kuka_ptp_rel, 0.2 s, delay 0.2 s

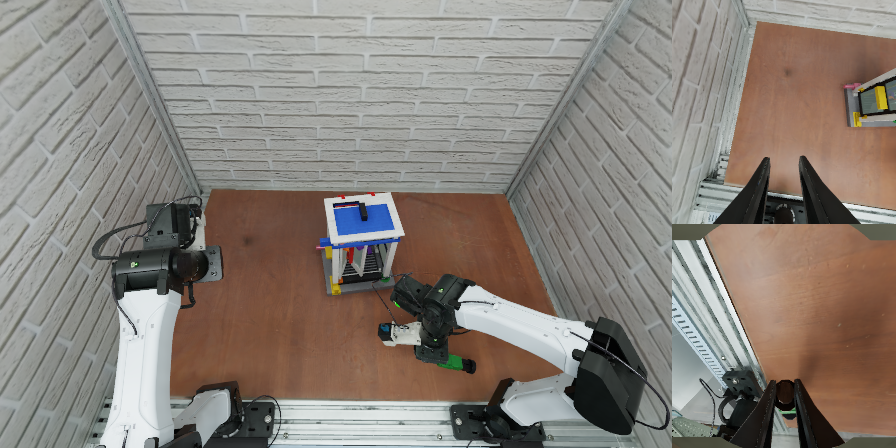R joints 49 81 56 -72 -3 -31, 126 -147 101, -12 -5 -99, 98 -19 -11, 18. L joints 8 63 79 -73 0 0, 247 340 291, 54 7 -84, 14 -99 1, 28. Camera -121 68 897, 62 0 -78, 1 -100 1

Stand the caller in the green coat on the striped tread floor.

R: PTP_REL {A1 -4.89, A2 -2.46, A3 -0.79, A4 2.72, A5 -4.10, A6 -0.26}
R: GRIP(4.0)
L: GRIP(28.0)
